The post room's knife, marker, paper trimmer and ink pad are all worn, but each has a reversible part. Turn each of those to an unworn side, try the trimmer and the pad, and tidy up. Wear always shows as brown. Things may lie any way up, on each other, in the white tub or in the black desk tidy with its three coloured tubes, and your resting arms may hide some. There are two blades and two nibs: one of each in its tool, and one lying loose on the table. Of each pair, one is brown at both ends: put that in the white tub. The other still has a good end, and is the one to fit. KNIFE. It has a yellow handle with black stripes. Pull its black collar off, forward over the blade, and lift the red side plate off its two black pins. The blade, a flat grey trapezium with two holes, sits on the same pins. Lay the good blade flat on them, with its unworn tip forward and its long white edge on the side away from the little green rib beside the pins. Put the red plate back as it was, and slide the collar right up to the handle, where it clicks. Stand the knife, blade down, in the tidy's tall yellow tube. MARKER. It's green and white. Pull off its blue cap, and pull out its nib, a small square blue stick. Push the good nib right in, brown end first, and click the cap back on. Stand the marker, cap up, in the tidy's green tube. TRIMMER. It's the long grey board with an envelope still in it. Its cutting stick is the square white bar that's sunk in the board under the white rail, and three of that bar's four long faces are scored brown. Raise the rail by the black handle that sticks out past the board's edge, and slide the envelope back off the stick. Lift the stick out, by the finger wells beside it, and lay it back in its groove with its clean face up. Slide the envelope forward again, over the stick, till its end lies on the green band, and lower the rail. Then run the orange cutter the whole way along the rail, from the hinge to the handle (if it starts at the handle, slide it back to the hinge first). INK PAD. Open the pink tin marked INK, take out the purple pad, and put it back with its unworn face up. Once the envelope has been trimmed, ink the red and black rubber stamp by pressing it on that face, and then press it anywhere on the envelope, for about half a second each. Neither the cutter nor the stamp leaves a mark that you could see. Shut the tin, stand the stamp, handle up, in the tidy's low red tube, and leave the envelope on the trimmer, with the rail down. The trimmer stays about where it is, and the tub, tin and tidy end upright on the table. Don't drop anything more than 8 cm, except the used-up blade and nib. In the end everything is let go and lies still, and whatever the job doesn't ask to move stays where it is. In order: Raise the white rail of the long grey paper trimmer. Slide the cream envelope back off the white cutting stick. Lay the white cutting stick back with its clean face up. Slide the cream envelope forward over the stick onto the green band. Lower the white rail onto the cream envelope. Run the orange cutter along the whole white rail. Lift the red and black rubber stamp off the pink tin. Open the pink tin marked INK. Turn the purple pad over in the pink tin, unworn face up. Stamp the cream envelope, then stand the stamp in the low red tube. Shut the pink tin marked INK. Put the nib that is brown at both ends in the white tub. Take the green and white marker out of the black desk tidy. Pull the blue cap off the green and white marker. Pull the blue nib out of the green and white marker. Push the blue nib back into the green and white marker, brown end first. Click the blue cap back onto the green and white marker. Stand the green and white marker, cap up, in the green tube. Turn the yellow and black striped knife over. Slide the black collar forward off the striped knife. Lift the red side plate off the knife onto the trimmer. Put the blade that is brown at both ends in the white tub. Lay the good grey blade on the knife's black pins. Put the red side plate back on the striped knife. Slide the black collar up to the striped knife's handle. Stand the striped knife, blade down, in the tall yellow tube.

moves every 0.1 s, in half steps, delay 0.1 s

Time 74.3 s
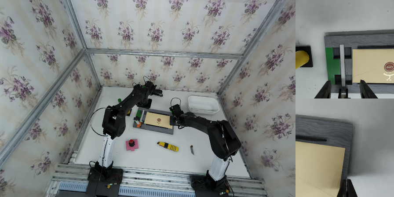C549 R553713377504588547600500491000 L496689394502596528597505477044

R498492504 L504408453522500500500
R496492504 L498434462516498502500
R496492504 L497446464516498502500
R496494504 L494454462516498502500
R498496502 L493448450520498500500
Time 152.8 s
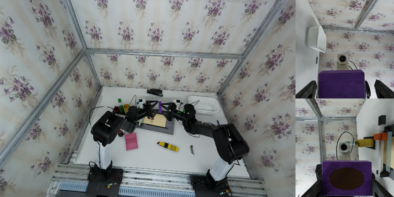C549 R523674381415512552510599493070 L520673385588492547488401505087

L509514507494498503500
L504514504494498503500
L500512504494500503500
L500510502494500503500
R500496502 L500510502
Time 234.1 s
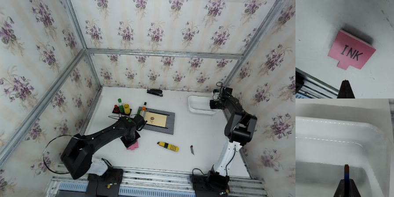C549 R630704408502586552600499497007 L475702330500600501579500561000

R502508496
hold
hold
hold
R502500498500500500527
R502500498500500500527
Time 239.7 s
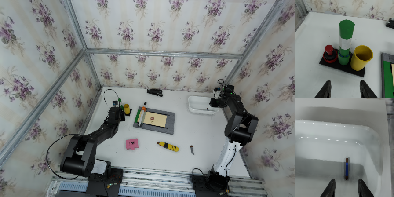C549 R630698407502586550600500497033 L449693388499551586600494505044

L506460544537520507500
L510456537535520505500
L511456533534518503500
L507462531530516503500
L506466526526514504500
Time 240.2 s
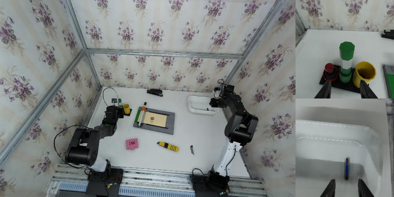C549 R630698407502586550600500497033 L447691395503538592600497497044

L506464524526514504500
L506462524526514504500
L506466524526514504500
L508464521524512504500
L512464517522510502500
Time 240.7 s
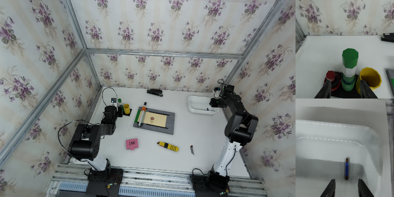C549 R630698407502586550600500497033 L446690399506532594600500493044

L513462513520510502500
L511464509518508500500
L511466509516508500500
L509470507514506501500
L509470507514506501500
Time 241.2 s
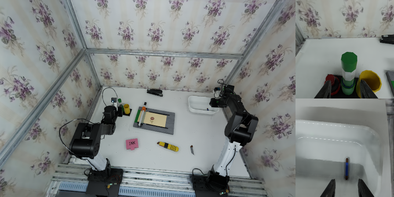C549 R630698407502586550600500497033 L446689400508530595600500491044

L507474507512504501500
L507478505510504499500
L504486504506502499500
L502492502
hold
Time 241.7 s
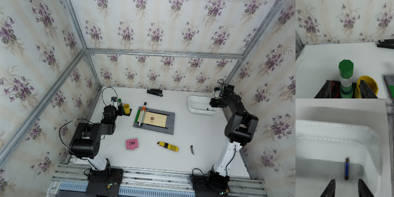C549 R630698407502586550600500497033 L447686400511524596599501489044

hold
hold
L501520514500508498500
L503540528498514498500
L503548536498516498500
L509540533500516498500
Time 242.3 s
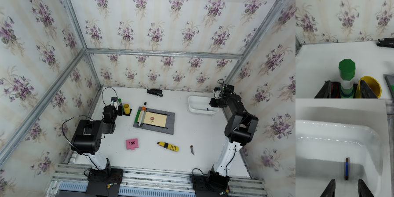C549 R630698407502586550600500497033 L447690403514526596599500486044

L512516525504512498500
L512506519506508499500
L507500509506504499500
L502500504
hold
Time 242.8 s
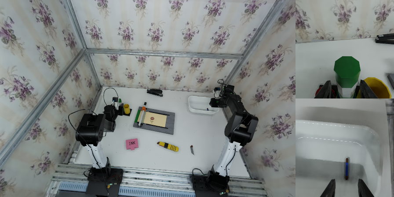C549 R630698407502586550600500497033 L448695407519525595598499481044

hold
hold
L500506500
L500506500498500500494
L500506500498500500494
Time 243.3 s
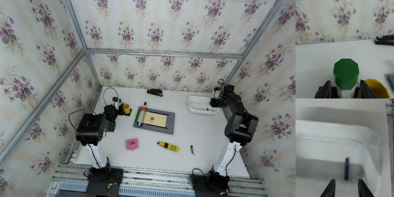C549 R630698407502586550600500497033 L448695407519524595598500480043

L500502500498500500488
L500502500498500500488
L500502500498500500488
L500502500498500500488
L500502500498500500488
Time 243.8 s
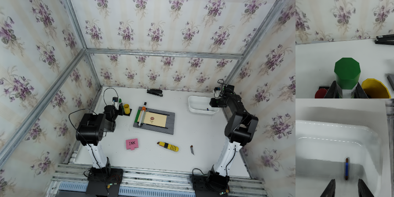C549 R630698407502586550600500497033 L448695407519524595598500480025

L500502500498500500488
L500502498498500500494
L500502498498500500494
L500494498498500500494
L500484498500500500504
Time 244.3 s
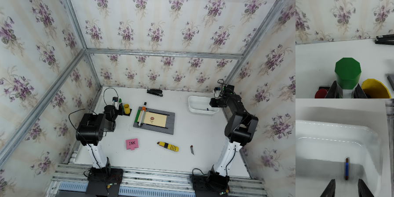C549 R630698407502586550600500497033 L448695408519524595598500480023

L500470498
L500458496
L500432498
L500410502
L500398502506500499500
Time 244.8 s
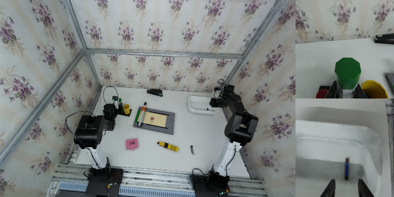C549 R630698407502586550600500497033 L448692407520528594598499480023

L500398502506500499500
L500434500
L498464498
L498484498
L500486498
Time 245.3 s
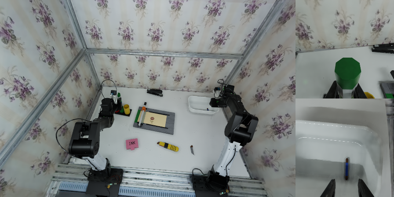C549 R630698407502586550600500497033 L448679408520527594598499480023

L500478500506498499500
L500472502508498499500
L500472502510500499500
L500474502508498499500
L500480502508498499500
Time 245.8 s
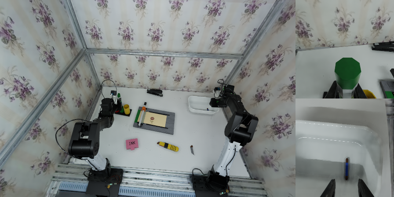C549 R630698407502586550600500497033 L448680407520528594598499480023

L500484502506500499500
L500490502
L500492502
L500494502
hold
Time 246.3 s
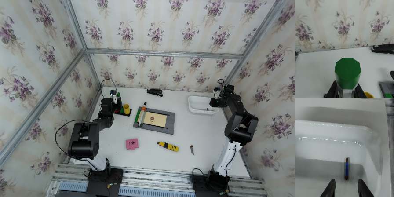C549 R630698407502586550600500497033 L448678407520526595598500480023

hold
hold
hold
R477490486495502507511 L484474502
R451482474489504513511 L468448503
R449480471489504515507 L466448501
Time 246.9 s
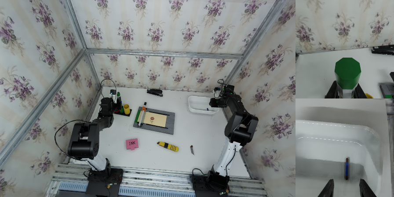C549 R629698407501587549600501496040 L447675408519524595598500480023

R432466462488504517500 L495458488498504504500
R422452457488504521500 L528484475495510507500
R417444450486506523500 L545498468491512509500
R410446446484506526500 L553510467493512511500
R410450442482506526500 L551522467495510513500
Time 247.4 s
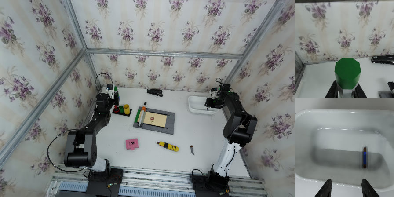C549 R618695401492590542599511494044 L447660406521517596598503479023

R412454442480506526500 L545538468493508513500
R412452440480506526500 L549552461493508515500
R410452440480508526500 L554546459500508518500
R412450438480508526500 L558536456504510518500
R410450438480508526500 L555526461508508517500
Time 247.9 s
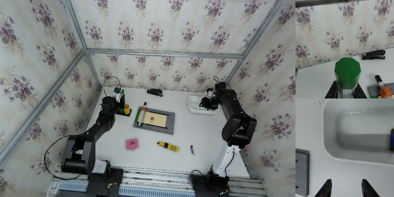C549 R602689394480592533596525489044 L460662399528517595595510470023

R412450436478508526500 L545522466508506517500
R414452438478508526500 L541522468507504515500
R414452436478508526500 L543526466506506518500
R414452436478508526500 L549526463508506517500
R414452436480506526500 L551528461508508517500
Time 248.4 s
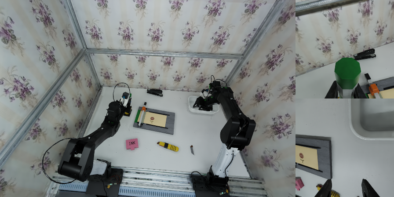C549 R586682386467592523591537482044 L471662392534512593591520464023

R414452436480506526500 L551528463508506517500
R411452434479506528500 L545526466508506517500
R413456434476508526500 L543524466508504517500
R415458432476508526500 L543526466508504517500
R415458432476508526500 L545526464508504517500
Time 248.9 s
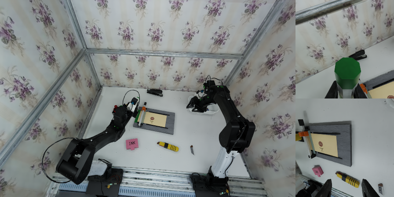C549 R571675378454587516584548476044 L484662385540508591586530459023

R417460432474508527500 L543528466508504517500
R417462432474508527500 L543530466506504520500
R417464432472508527500 L545532466506506520500
R419466431472506527500 L545536466506506522500
R419462431474506527500 L545542468506504522500
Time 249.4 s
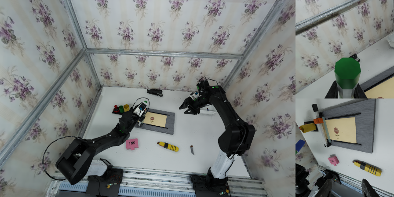C549 R555668370442581509575558468044 L496661378547504588581539456023

R419462431474506527500 L543546470504504522500
R420462435474508527500 L542548472502504522500
R422460441476508526500 L549546467504504524500
R427462447478508524500 L559546462506506526500
R442468455482506520500 L553546467506506524500
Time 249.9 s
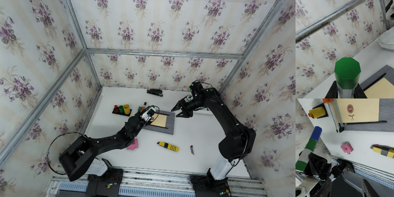C549 R539662360431572501565563458044 L507662370552501585574549454023

R465478469487506513500 L546538474506504522500
R484488479491504509500 L538530480508502519500
R495494484494502505500 L537524482508502517500
R496496484 L529522489505502514500
R498498482 L523520492505502512500
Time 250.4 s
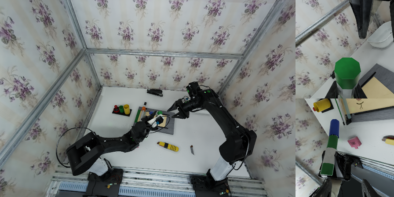C549 R533659358426567500559565453044 L517665364557502582566558452023

R498498482 L520522494503500512500
R498498484 L521526492503500512500
R499496490 L523526492501502512500
R499498494 L520526494501502512500
R500502496 L518526494501500512500
